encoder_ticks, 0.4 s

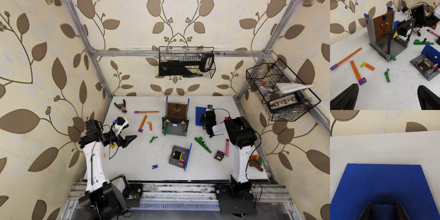R joints 13 125 58 39 18 9, 527 -241 27, 89 -12 -45, -14 -99 -1, 26. L joints 27 60 53 -59 62 63, 247 266 244, 57 -70 -43, -77 -64 1, 85. Camera -127 70 889, 63 1 -78, 1 -100 -1
2195,3475,2707,2493,2257,2153,26,2352,2734,2652,1373,2750,2767,85

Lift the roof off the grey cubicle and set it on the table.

2196,3470,2704,2494,2258,2154,37,2352,2734,2652,1373,2750,2767,85
